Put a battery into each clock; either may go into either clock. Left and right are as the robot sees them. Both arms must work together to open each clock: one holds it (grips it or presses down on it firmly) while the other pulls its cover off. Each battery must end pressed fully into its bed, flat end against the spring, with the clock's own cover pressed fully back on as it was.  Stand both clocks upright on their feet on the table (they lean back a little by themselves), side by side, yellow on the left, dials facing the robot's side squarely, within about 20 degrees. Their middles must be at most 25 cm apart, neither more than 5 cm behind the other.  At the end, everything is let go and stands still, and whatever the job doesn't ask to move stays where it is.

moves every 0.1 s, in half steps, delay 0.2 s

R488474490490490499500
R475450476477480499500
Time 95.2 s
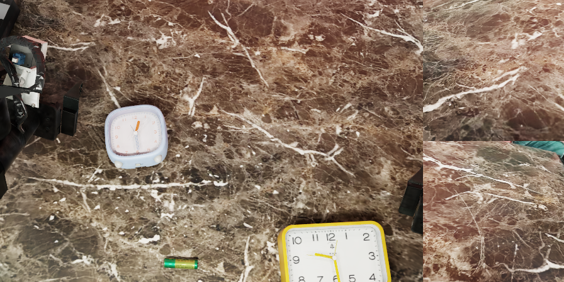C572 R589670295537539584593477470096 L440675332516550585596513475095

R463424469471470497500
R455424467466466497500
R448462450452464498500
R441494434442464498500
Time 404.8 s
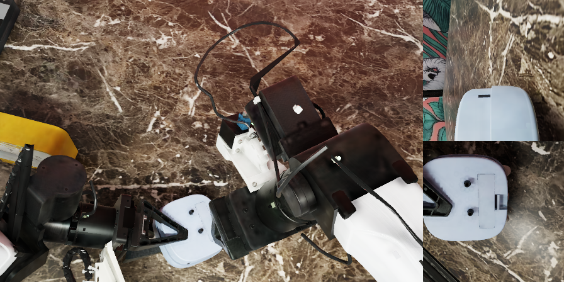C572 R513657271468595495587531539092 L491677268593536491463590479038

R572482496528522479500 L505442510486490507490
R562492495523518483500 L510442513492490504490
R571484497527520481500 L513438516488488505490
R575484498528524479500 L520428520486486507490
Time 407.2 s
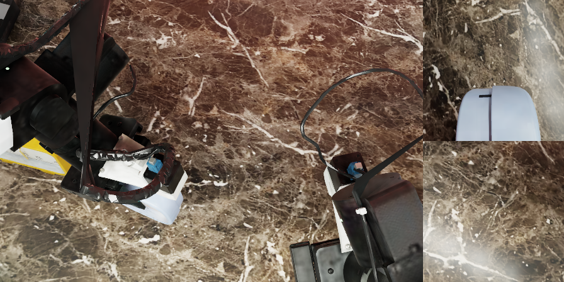C572 R538649265493595531598500521095 L482657283547583470463488408038

L521492547499486504490
L523490543505490497490
L528488542512492492490
L531488544515494489490
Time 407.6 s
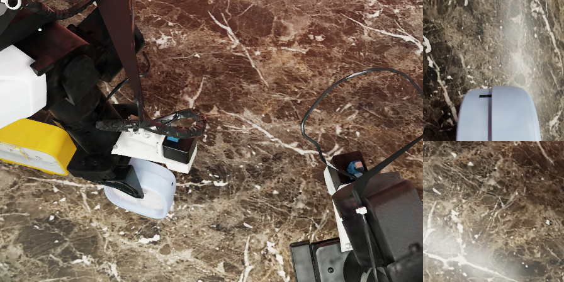C572 R538649266493595531598500521095 L480661285537585462475470408038

L534490547516496487490
L536492547516496487490
L538494548517496486490
L538488548519498484490
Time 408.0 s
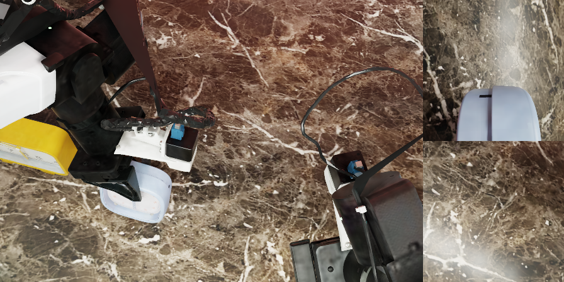C572 R538649266493595531598500521095 L479663285534585460479465409038

L539482546521500481490
L539478546522502480490
L539476546524502478490
L539476546522502477490
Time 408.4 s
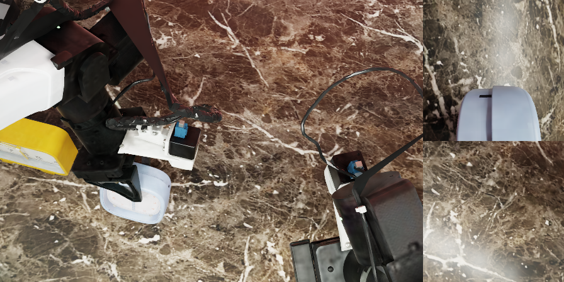C572 R538649266493595531598500521095 L479664285532585459482463409038

L539476546522502477490
L541476545522504477490
L541476545522504477490
L541476545522502477490
L541476545522502477490
L541476545522504477490
L541476545522504477490
L541476545522504477490
L541476545524502478490
L541476545524502478490
L536480541521502478490
L533484538521502478490
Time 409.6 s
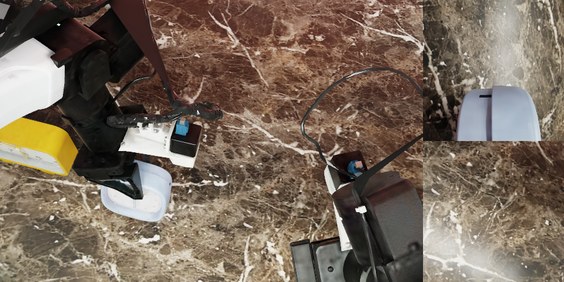C572 R538649266493595531598500521095 L479663286533585460482464408038

L534484537521502478490
L534484537520502480490
L533484536520502480490
L533484536520502480490
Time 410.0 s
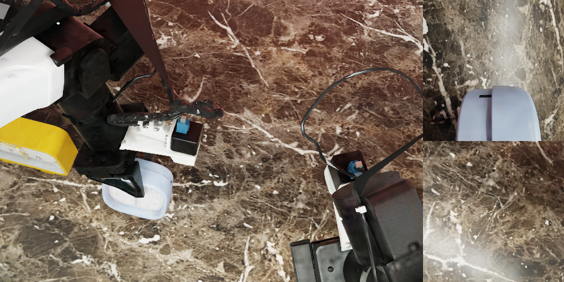C572 R538649266493595531598500521095 L480663286533586460482464408038

L534484534520502480490
L534484534520502480490
L533484536520502480490
L533484536520502480490
L533484536520502480490
L533484536520504480490
L533484536520504480490
L533484536520502480490
L534484534520502480490
L534484534520502480490
L533484536520502480490
L533484536520502480490
L533484536520502480490
L534484534520504480490
L533484536520502480490
L536496538521504478490
L539510541522504477490
L540520542524504475490
L540526539521504476490
L539518538519504477490
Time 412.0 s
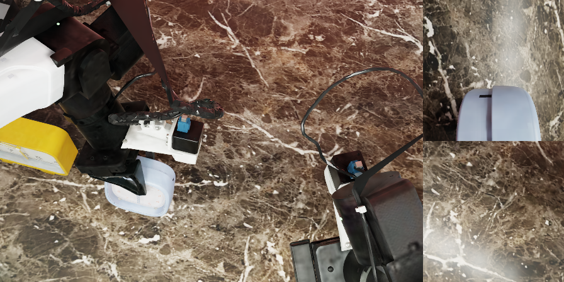C572 R538649266494595531598500521095 L480665287534586462481467408038

L539514538519504477490
L537510537519504477490
L535510533519504477490
L534510531518504479490
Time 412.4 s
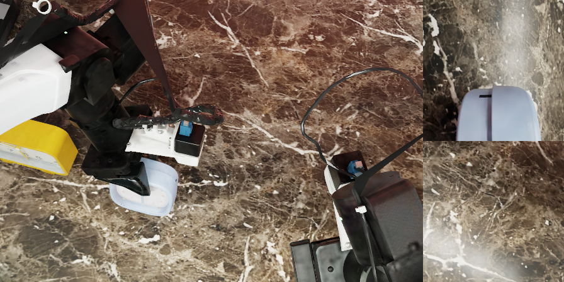C572 R538649266494595531598500521095 L481669288535586463481468407038

L534510531518504479490
L535510533518504479490
L534508531518504479490
L532508533517504480490
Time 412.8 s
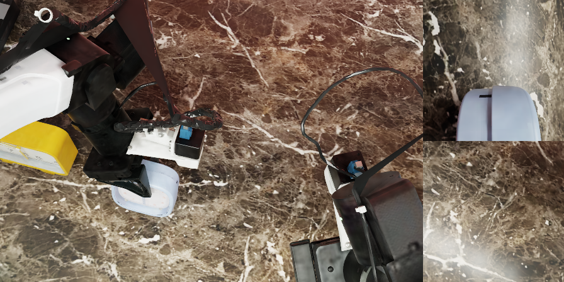C572 R538649266494595531598500521095 L481671288536586463481468407038

L530508533518504481490
L527508533520504483490
L528508532517506483490
L527508533519506484490
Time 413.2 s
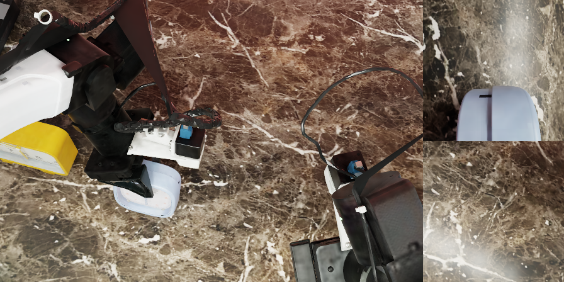C572 R538649266494595531598500521095 L482671288537585463481468407038

L527508533519506484490
L527508533519504484490
L527508533519504484490
L527508533519504484490
L527506533519504484490
L527508533519504484490
L525506532517504486490
L519506524516504487490
L516506519515504489490
L511506515515504489490
L508506512515504492490
L505506510514502493490
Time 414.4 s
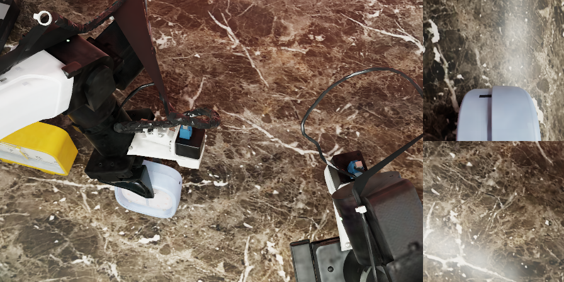C572 R538649266494595531598500521095 L482671287539584463480468407038

L502506507512502495490
L499506507511502496490
L501506508510502498490
L502506513510502498490
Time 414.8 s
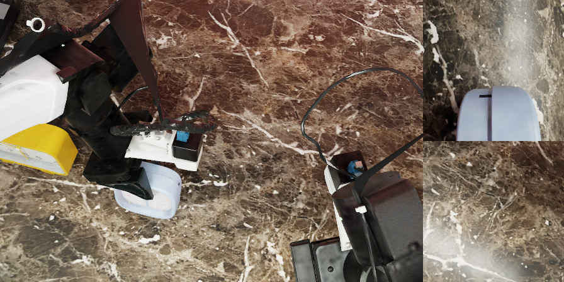C572 R538649266494595531598500521095 L481671287540584464479470407038

L502506513511502496490
L502506513511502496490
L502506513511502496535
L502506513510502498535
L505502515511502496524
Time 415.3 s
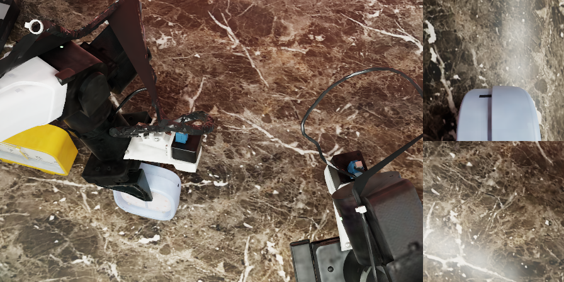C572 R538649266494595531598500521095 L481671286540584463480469407048

L514494520514502493500
L516492521512502492500
L516492521512502492500
L516490521511502491500
